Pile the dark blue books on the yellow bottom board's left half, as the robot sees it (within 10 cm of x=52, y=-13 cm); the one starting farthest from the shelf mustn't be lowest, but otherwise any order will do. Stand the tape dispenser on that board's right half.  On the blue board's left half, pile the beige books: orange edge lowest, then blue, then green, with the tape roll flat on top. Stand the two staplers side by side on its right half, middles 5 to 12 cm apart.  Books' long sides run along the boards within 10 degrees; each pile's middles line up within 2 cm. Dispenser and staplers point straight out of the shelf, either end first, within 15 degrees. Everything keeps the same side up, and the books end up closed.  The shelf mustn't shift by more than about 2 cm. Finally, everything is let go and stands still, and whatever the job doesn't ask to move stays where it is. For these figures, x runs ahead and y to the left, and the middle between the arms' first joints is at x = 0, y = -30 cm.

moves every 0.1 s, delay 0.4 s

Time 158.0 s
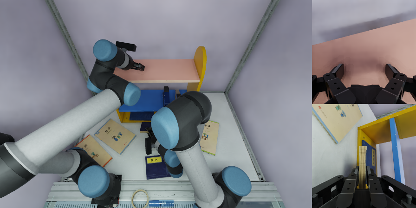C550 R479700360453544577500414550013 L466619412524573564594500466078

L500510498
L500510498
R495501501 L500510498
R489502502502500500490 L500510498
R483503502 L500510498
R479504502503500499490 L500510498
R477505502 L500510498
R476506502503500499490 L500510498
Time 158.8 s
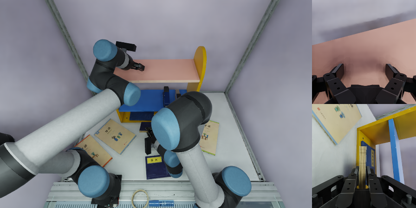C550 R478699360453544577501413550013 L466619412524573564594500466078

R476506503 L500510498
R481506502 L500510498
R482506503502500500490 L500510498
R481506504 L500510498
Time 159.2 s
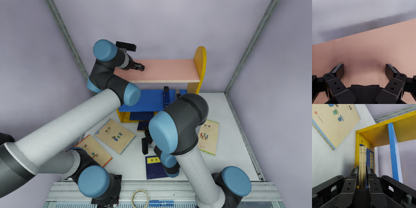C550 R473700361453542578500412547013 L466619412524573564594500466078

R480506505502500500490 L500510498
R478506506502500500490 L500510498
R478506507503500499490 L500510498
R477507507 L500510498
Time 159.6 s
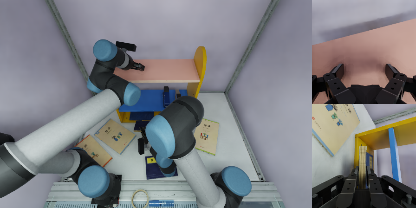C550 R468700362453540579501411546013 L466619412524573564594500466078

R482506505 L500510498
R484506509502499499490 L500510498
R486506512 L500510498
R487506516 L500510498
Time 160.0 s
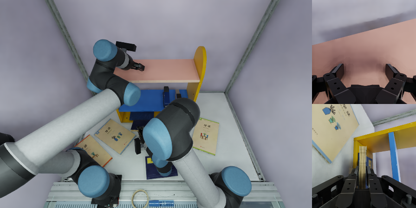C550 R463701363453538580501410543013 L466619412524573564594500466078

R488506519 L500510498
R488506520501500500490 L500510498
R490505518 L500510498
R493505519 L500510498
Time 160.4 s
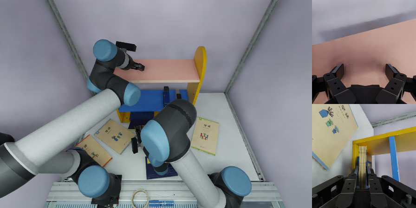C550 R459702366453537580500409542013 L466619412524573564594500466078

R496505521 L500510498
R498504523 L500510498
R499504524 L500510498
R500504525 L500510498
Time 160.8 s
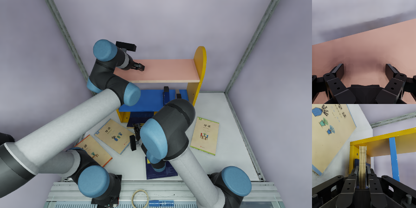C550 R456702370452536580501409541013 L466619412524573564594500466078

R500505525 L500510498
R500505524 L500510498
R500505525 L500510498
R500504525 L500510498
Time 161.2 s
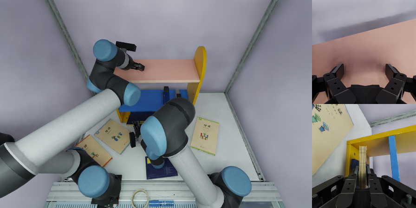C550 R455702376452535581501409541013 L466619412524573564594500466078

R500504525 L500510498
R500504525 L500510498
R501505525 L500510498
R501505525 L500510498
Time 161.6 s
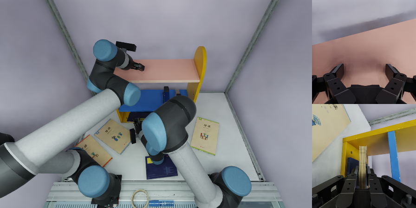C550 R455703381452535581501409541013 L466619412524573564594500466078

R501505525 L500510498
R501504520 L500510498
R501508514 L500510498
R501512508 L500510498
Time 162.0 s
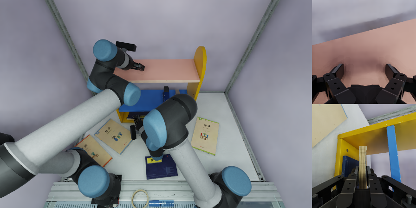C550 R455703387452535581501409541013 L466619412524573564594500466078

R500518503496500499518 L500510498
R500522500492500499518 L500510498
R500520499491500499518 L500510498
R500520495491500499520 L500510498
